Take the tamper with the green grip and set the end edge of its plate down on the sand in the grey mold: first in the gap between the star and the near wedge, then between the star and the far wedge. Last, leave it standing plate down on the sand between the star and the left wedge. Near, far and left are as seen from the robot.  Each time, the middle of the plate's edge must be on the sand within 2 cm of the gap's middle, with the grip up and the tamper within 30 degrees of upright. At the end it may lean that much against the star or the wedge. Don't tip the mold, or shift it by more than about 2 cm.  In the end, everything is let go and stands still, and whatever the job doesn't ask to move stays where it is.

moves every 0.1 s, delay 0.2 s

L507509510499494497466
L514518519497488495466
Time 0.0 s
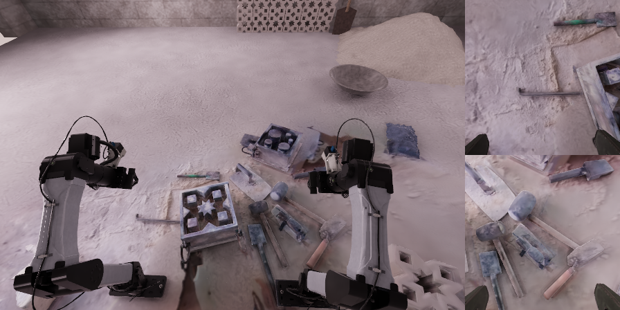C549 R573645341501588548600500498092 L399645345500589546600503493092

L512517518497488495484
L511521520496484495500
L513522523497481494500
L513521522497482494500
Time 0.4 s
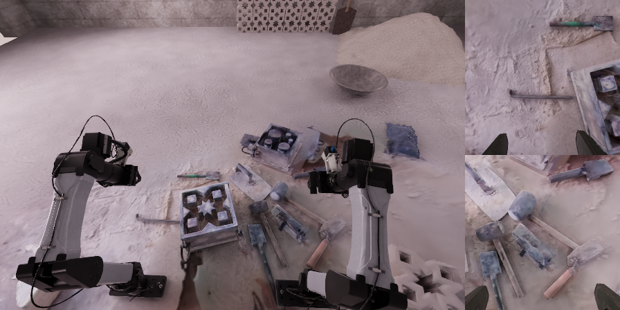C549 R573645341501588548600500498092 L403650350501590544600498502060

L513525522496480494500
L515525525496478494500
L513522522496480494500
L513524523496479494500
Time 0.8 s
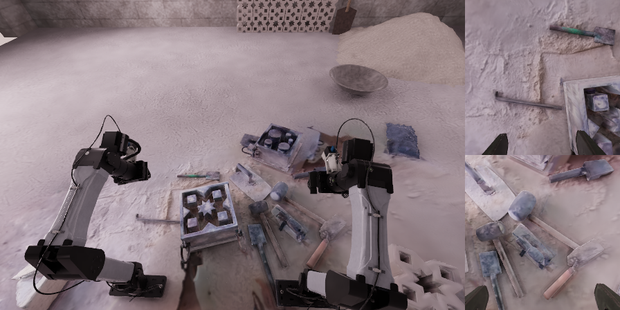C549 R573645341501588548600500498092 L409656357501591541599493515060

L514523526497478494500
L514520523498481495500
L515521525497480494500
L516520528499479494500
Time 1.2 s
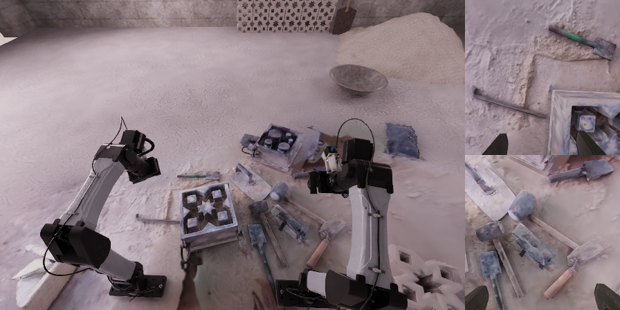C549 R573645341501588548600500498092 L416665365500594534593488535060

L515515527500481495500
L515515528500481494500
L516514531500479494500
L515512529501481495500
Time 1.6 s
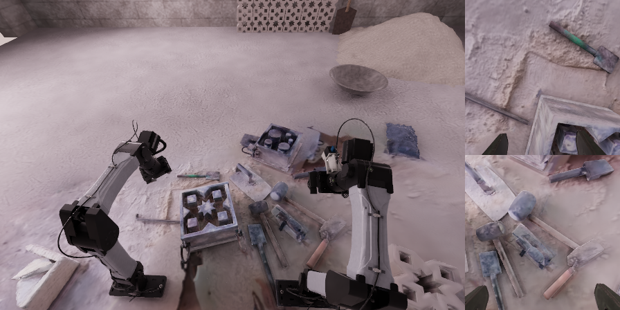C549 R573645341501588548600500498092 L421674371499596529584485552060

L517516529500481494500
L518516531500480494500
L517513529501482494500
L518517528500481494500
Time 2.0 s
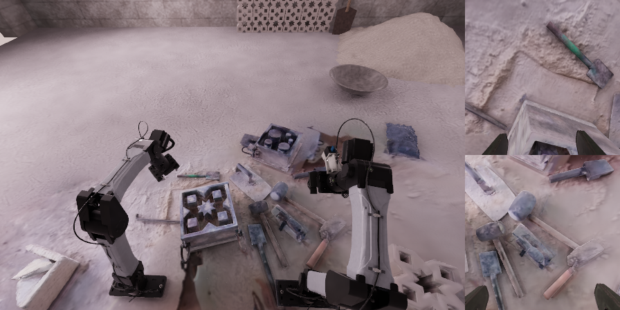C549 R573645341501588548600500498092 L427680379500597525573483567060

L520519530500480493500
L519516528500482493500
L520520527499482493500
L521521529499481492500
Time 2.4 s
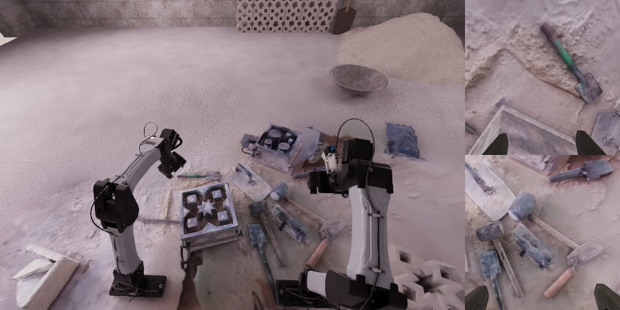C549 R573645341501588548600500498092 L431687386500597523560482578060

L520519525500483492500
L521523524499482492500
L522524526499481491500
L521520525499483492500
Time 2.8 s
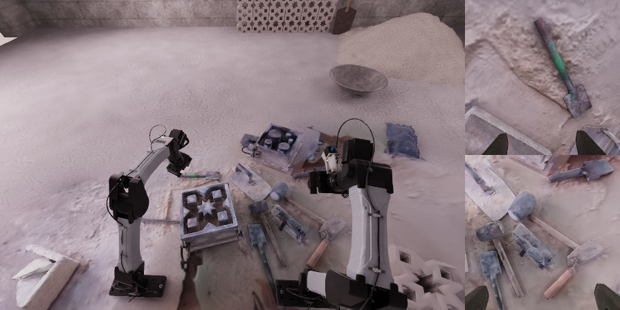C549 R573645341501588548600500498092 L436695393502598519545482587060

L520524522498483492500
L519523521499483492500
L518522518498484492500
L516517514499488494500
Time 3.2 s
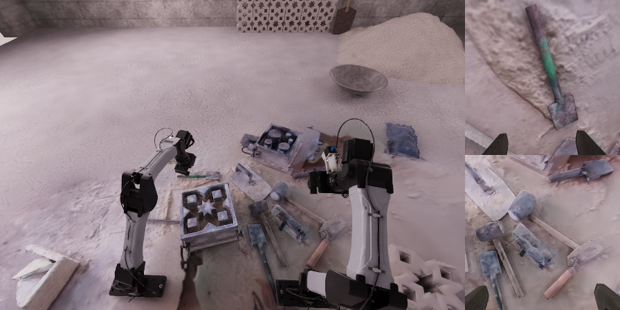C549 R573645341501588548600500498092 L441703401505598518528482594060

L514514513499490495500
L513511511500491495500
L512511510500492495500
L511511508500493496500
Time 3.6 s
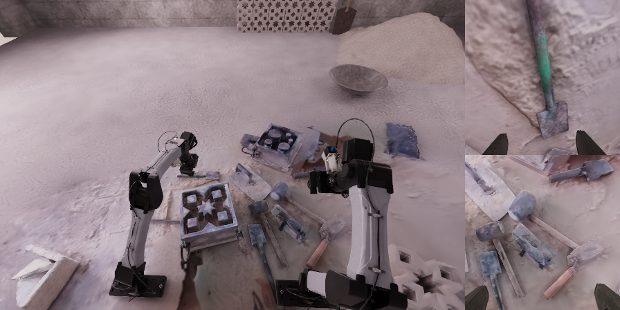C549 R573645341501588548600500498092 L444709405507598516514483597060

L511510509500494496500
L510509509500495497500
L511509508500496497500
L510510507500496497500
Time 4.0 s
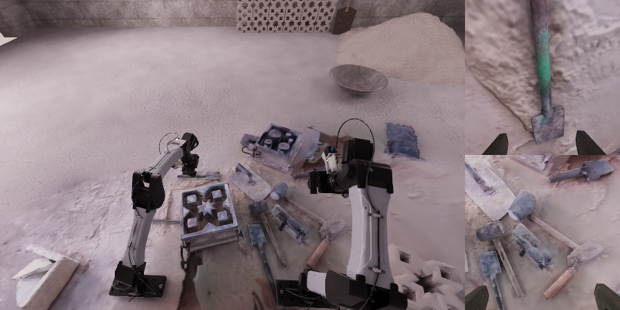C549 R573645341501588548600500498092 L445712407509598516507484598060

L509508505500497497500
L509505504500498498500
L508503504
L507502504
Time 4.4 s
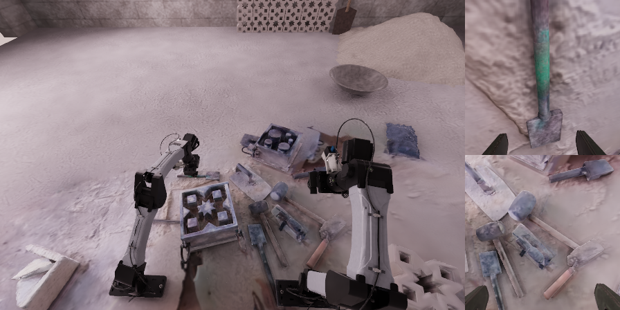C549 R573645341501588548600500498092 L446714407509598515504485599060

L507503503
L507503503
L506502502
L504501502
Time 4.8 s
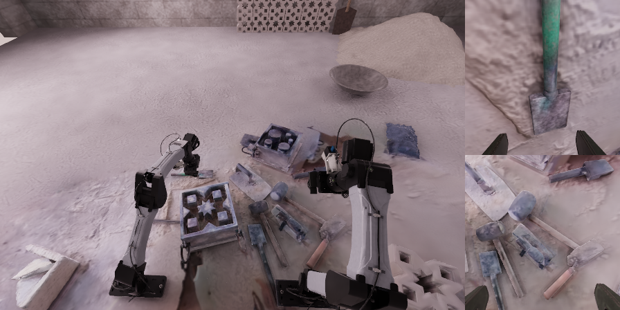C549 R573645341501588548600500498092 L447714408510598515503484599060

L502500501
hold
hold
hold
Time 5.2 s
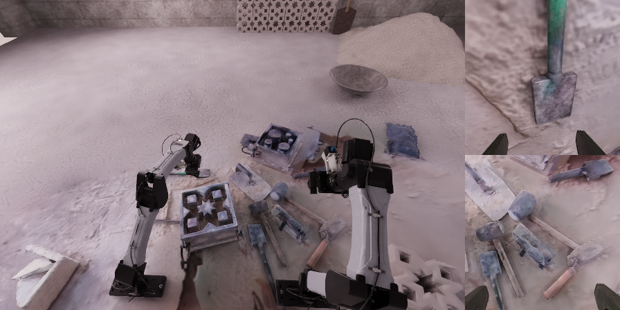C549 R573645341501588548600500498092 L448714408510598516503484599060

L488506500498498500479
L476513501497496500479
L467519505498496500490
L460523509498496500500
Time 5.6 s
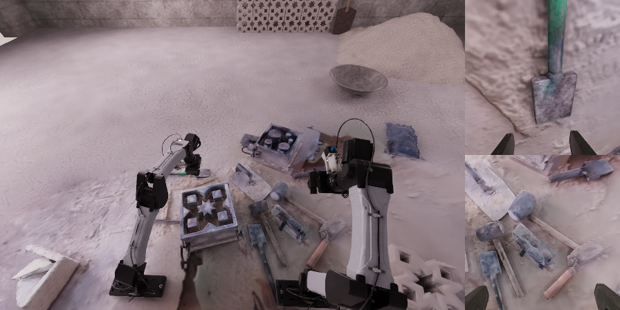C549 R573645341501588548600500498092 L448714408511598516503484599045

L465521505497497501500
L474525503497500501500
L484523504499503500500
L489517503500504500500
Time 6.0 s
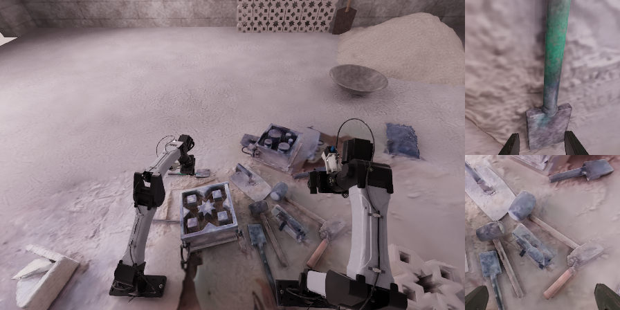C549 R573645341501588548600500498092 L439721411510598514498486599040

L490518503500503500500
L490518503
L491519501499502500500
L491519500
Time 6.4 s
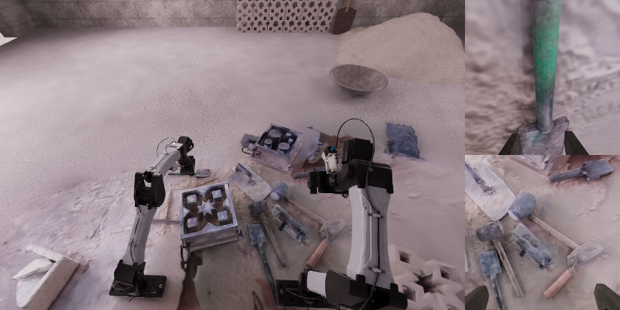C549 R573645341501588548600500498092 L439723414512598517501483599040

L491515501
L491515500
L491515501
L491511501
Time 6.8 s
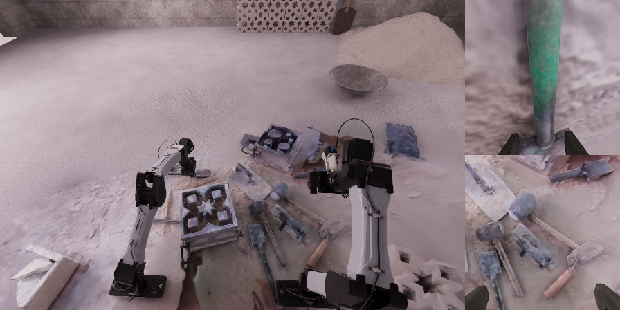C549 R573645341501588548600500498092 L439728414512598516502483599040

L491509503501500501500
L491508504
L491509501
L491508499
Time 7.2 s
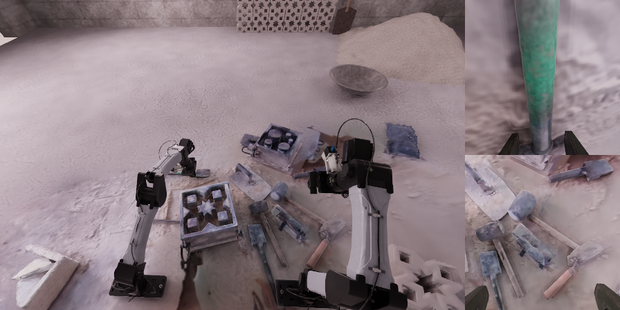C549 R573645341501588548600500498092 L440728416513598518502481598040

L491508498499500501483
L490508498499500501483
L490508497498500501492
L490508497
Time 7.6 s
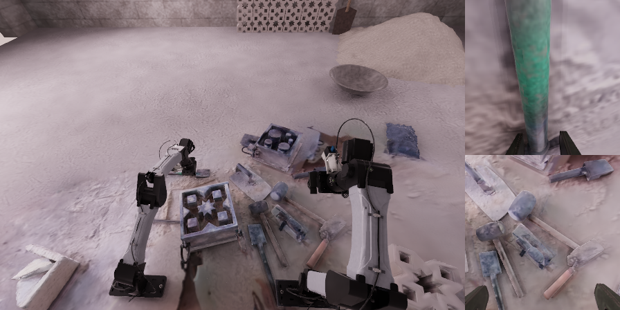C549 R573645341501588548600500498092 L440729416513597519502481598028

L491507497
L493506497
L493506497
L494506497
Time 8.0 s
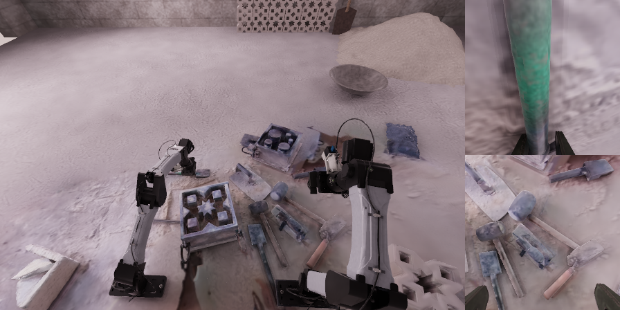C549 R573645341501588548600500498092 L439729416514597518502481598024

L494506497499499501476
L495506497499499502476
L495504500500499502486
L495504500500499502486
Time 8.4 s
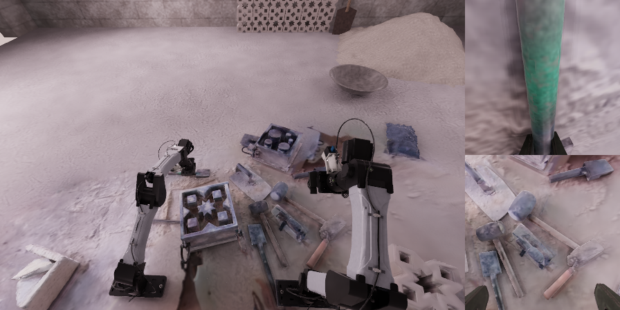C549 R573645341501588548600500498092 L439729415514597517503482598015

L495504500500499502486
L495505500
L495505500
L495505500
L495504500
L495505500
L495505500
L495505500
L495504500
L495491503502499501490
L496478507505499501490
L497456510508499501490
L498434512511499500490
L501416508514502503490
L502418510514502502490
L504420515516502501490
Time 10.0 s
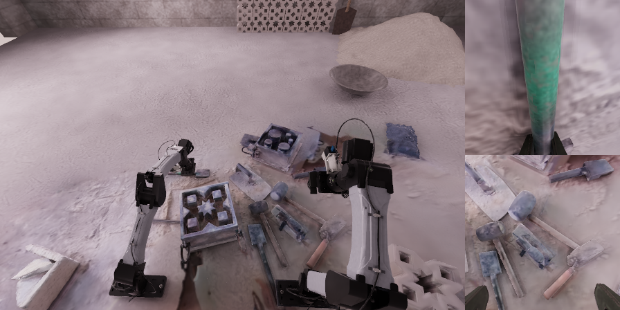C549 R573645341501588548600500498092 L438729414513598515503485599015

L508423520518502499490
L509423521518501498490
L509423521518501498490
L510424521518501498490
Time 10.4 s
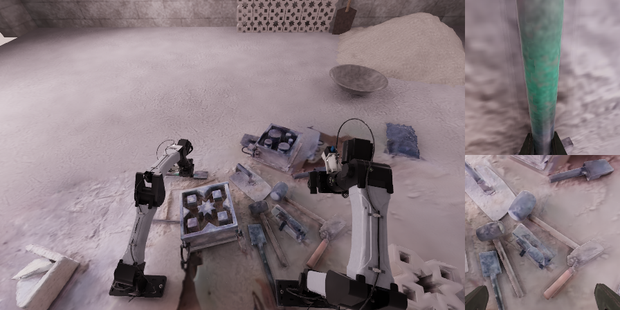C549 R573645341501588548600500498092 L436728412510599512504487599015

L510425520518501497490
L510429519516501496490
L511422510515504499490
L511420503516509505490
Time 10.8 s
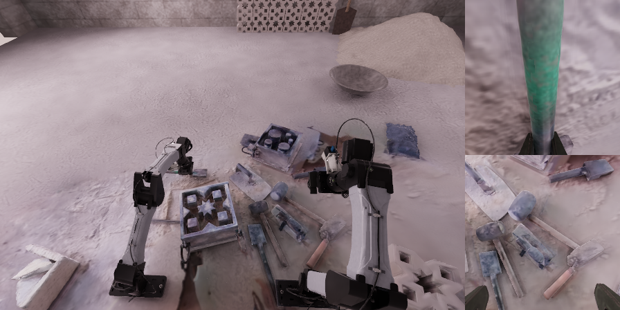C549 R573645341501588548600500498092 L436722414509598517504482598015

L511420498517512511490
L511423494518514514490
L509432491516515516490
L506441489515514518490
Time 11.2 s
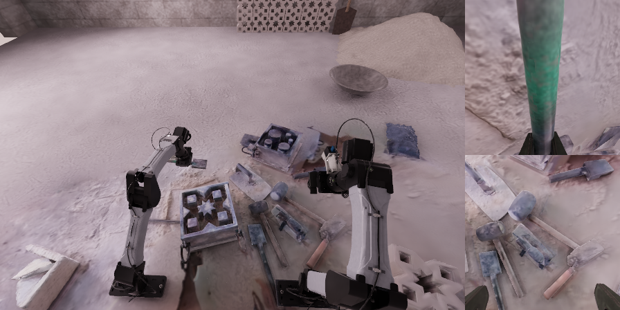C549 R573645341501588548600500498092 L438701414506595531513468594015

L504447488514514519490
L503450485514513520490
L504450482514513521490
L506452477514514521490
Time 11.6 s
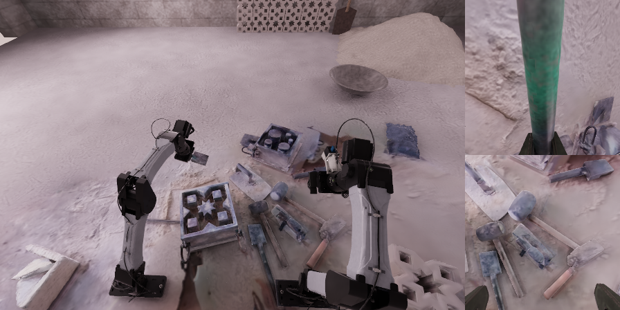C549 R573645341501588548600500498092 L442683410500590545533458585015

L506455473514514522490
L507462469514514522490
L506469467513513522490
L501480477510508517490
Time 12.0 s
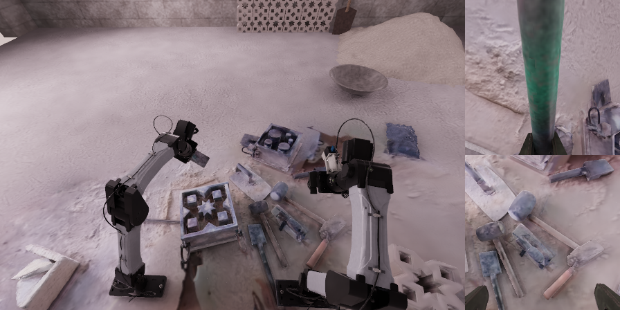C549 R573645341501588548600500498092 L447670399494581558557455569015

L501487477510508518490
L502491474512508519490
L499493479509505517490
L503491476511507516490
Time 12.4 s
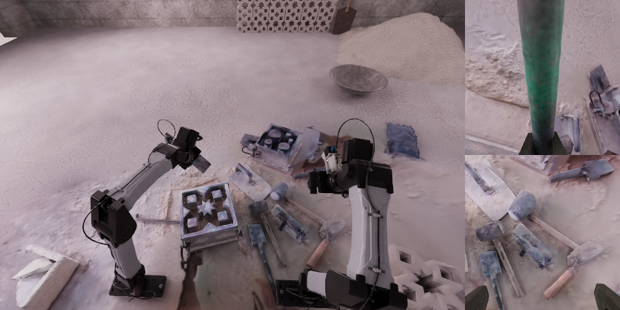C549 R573645341501588548600500498092 L450666391493575566570456557015

L505488476515507516490
L506490467516508519490
L508489464516509520490
L508489465517509520490
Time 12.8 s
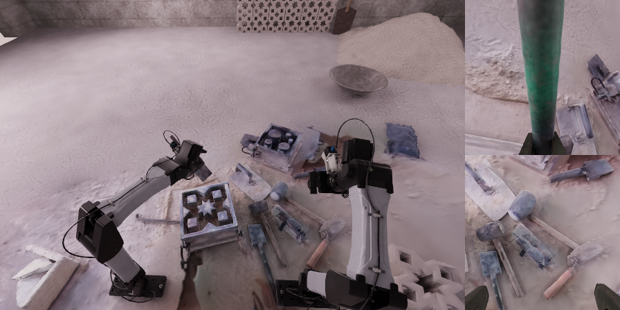C549 R573645341501588548600500498092 L455666380495567574581460542015

L505490466517508520490
L498492478513503516490
L498492478513502516490
L501492476515502515490
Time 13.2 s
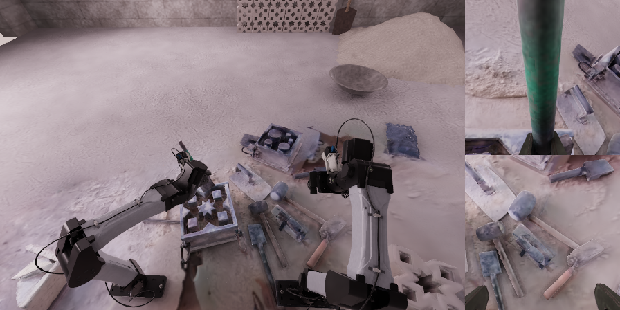C549 R573645341501588548600500498092 L461665366501555584592466520015

L500493478513501514490
L501493475513502514490
L501493473515502515490
L498495479513500513490
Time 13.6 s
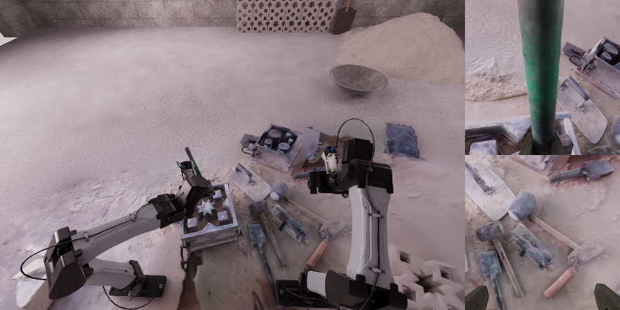C549 R573645341501588548600500498092 L464664357506546589596474507015

L499494477514500514490
L499494474516500515490
L497496479514498514490
L496498479512497513490
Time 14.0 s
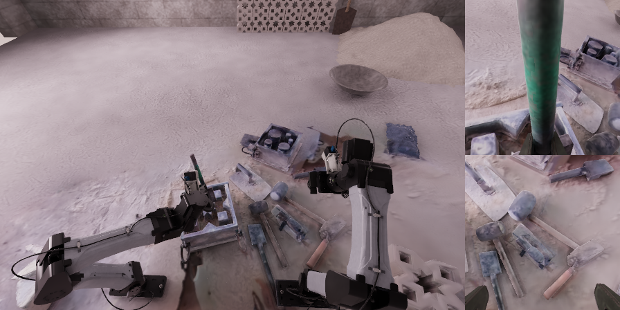C549 R573645341501588548600500498092 L468663346514533593598483492015

L494501482511495511490
L494502480510495510490
L494502483510495509490
L492500491508493507490
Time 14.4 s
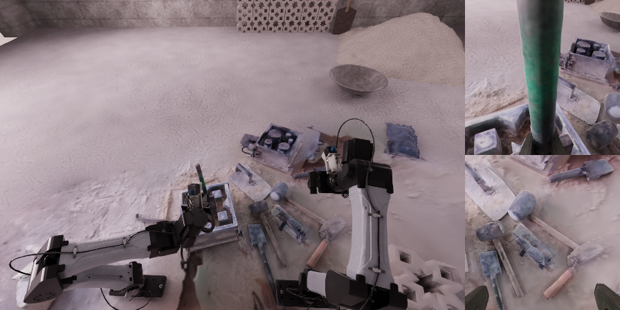C549 R573645341501588548600500498092 L470663339517526595598492484015

L489504495506491505490
L488507497505490504490
L488510497504490503490
L489511497504491502490
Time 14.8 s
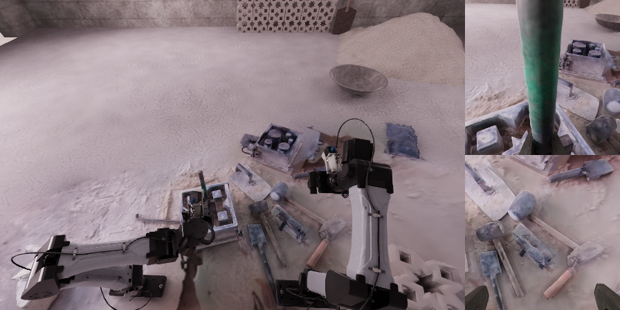C549 R573645341501588548600500498092 L471663334518522596598496482015

L489511498504491501490
L490512497504491501490
L490510498504491501490
L491508499504491501490
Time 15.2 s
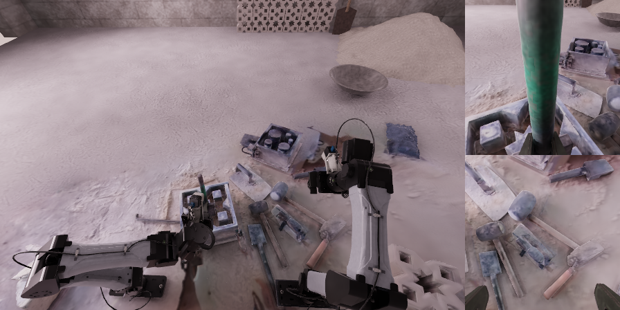C549 R573645341501588548600500498092 L470665333517522596599498483015

L491506501503491501490
L491505502503491501490
L492505502503492502490
L492504502504492502490
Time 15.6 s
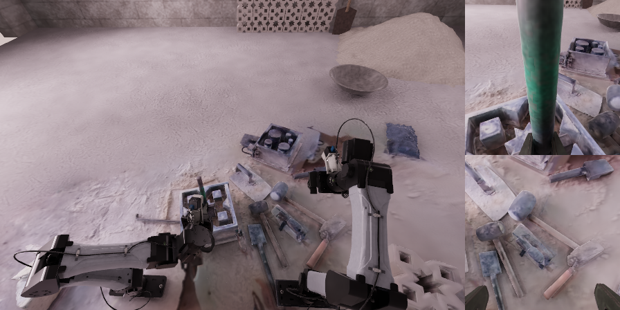C549 R573645341501588548600500498092 L470667332516522596599497484015

L492504502504492502490
L492505502503492503490
L493506502502494503490
L494503501502496502490
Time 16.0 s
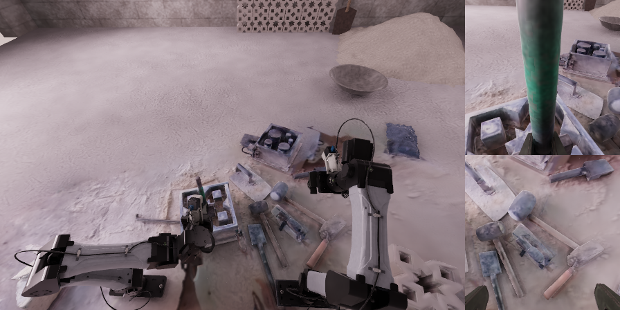C549 R573645341501588548600500498092 L469667332513520597599496487015

L496501501501497501490
L498499501
hold
hold
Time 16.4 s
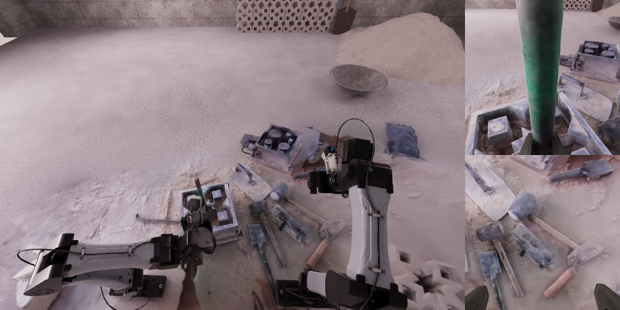C549 R573645341501588548600500498092 L468668332509519598600498491015

hold
L502499500
L502498500
L502498500
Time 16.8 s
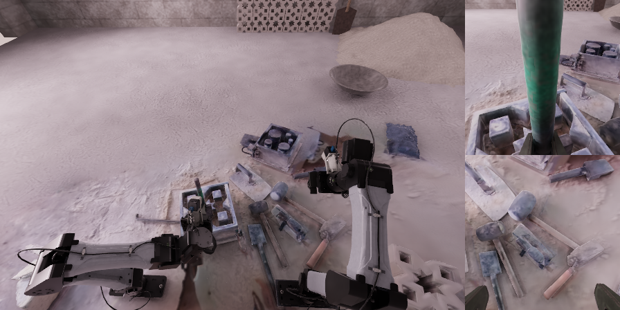C549 R573645341501588548600500498092 L468668332509519598600499491015

L501497500
L502497500
L502497500
L502500499500501500490
L503502497500502501490
L503505496500502502490
L502505497
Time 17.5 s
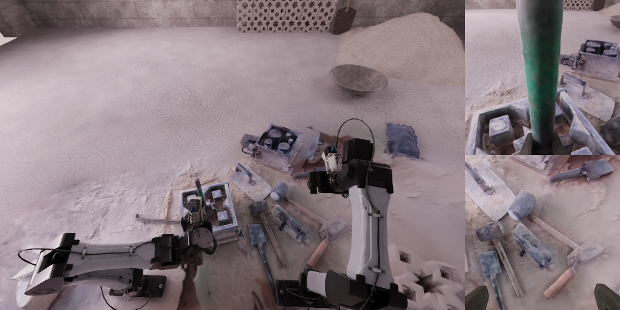C549 R573645341501588548600500498092 L468668332509519598600499491015

L500508499
L497510499500499502490
L495513499499499503490
L494514499499499504490
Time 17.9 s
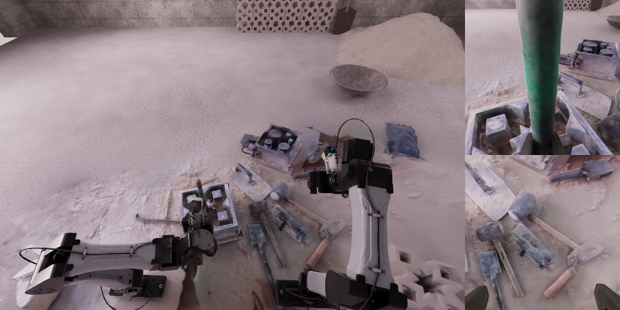C549 R573645341501588548600500498092 L469669331510519598599498490015

L494516499500499504490
L494518499500499504490
L494519499499499504490
L494519499499499504490
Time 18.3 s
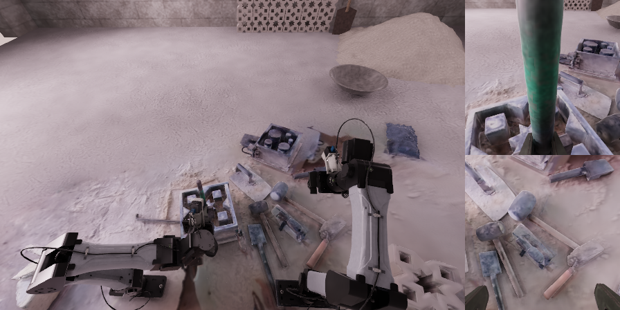C549 R573645341501588548600500498092 L469670331510519598599498490015

L494519499500499503490
L493519498500499503490
L493520498500499505490
L493519498500499504490
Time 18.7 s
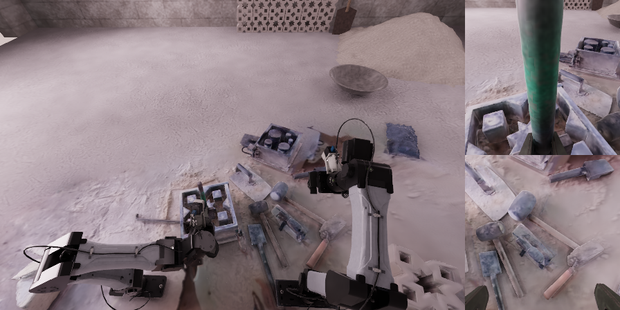C549 R573645341501588548600500498092 L470673331510519598600499490015

L493518499500499504490
L492518499499499504490
L492518499499499504490
L493518499500499503490
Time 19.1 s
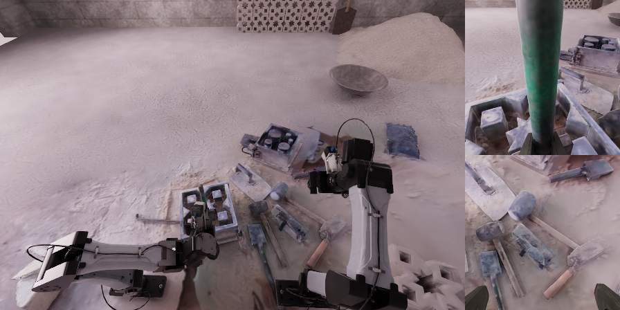C549 R573645341501588548600500498092 L470675331510519598600499490015

L493519498500499503490
L492520498500499504490
L492519498500499504490
L492518499500499504490
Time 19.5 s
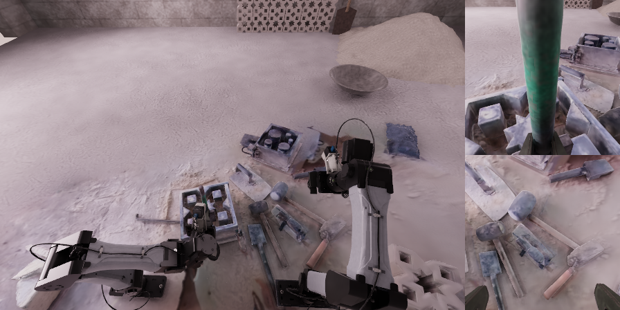C549 R573645341501588548600500498092 L470678331510519598599499490015

L492518499500499504490
L491518498499499504490
L491518498499499505490
L491519498500499504490
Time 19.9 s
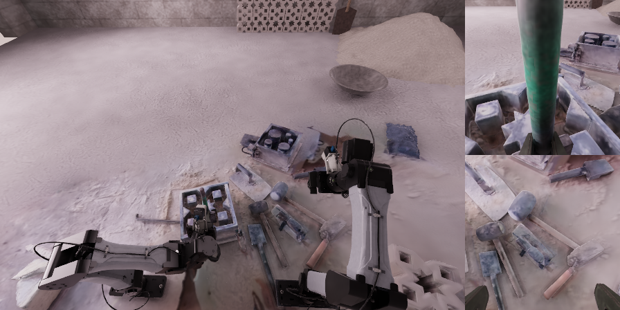C549 R573645341501588548600500498092 L470681331510519598599499490015

L491519498500499504490
L491520498500499505490
L491519498500499505490
L491517498500499504490
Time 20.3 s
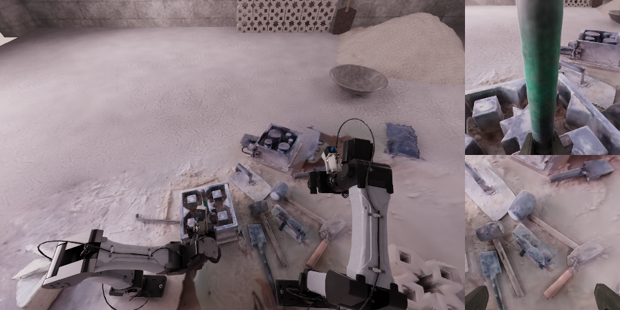C549 R573645341501588548600500498092 L470683331510520598599499490015

L491512499500499502490
L492507499501499499490
L492506499
L491508499
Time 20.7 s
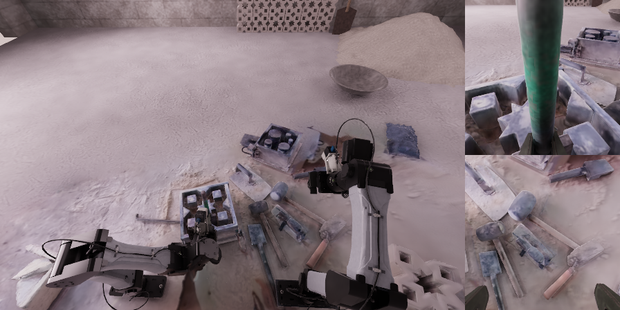C549 R573645341501588548600500498092 L471684331511519598599497490015

L490510499500499504490
L490510499500499504490
L490510499500499504490
L490510499500499504490
L492508499500499503490
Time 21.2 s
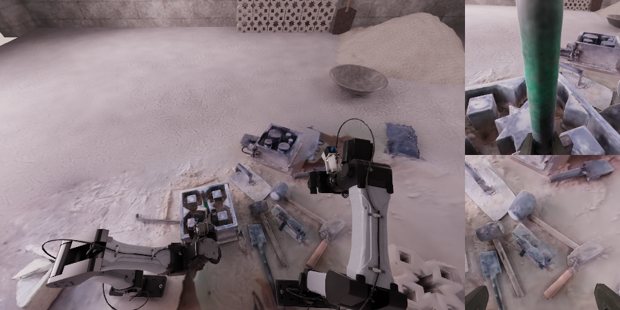C549 R573645341501588548600500498092 L471684331511518598599495490015

L496504500
L497503500
L497503500
L497503500
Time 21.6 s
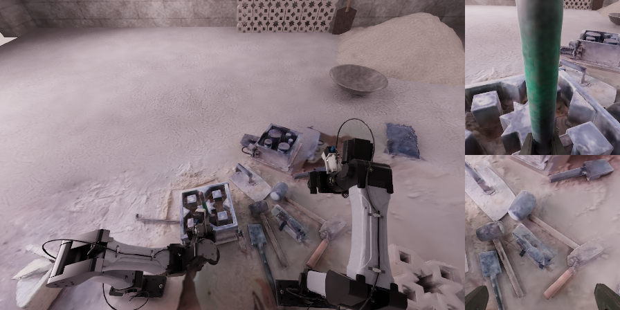C549 R573645341501588548600500498092 L470686330510518598599497491015

L498503500
L498502500
L498502500
L498502500
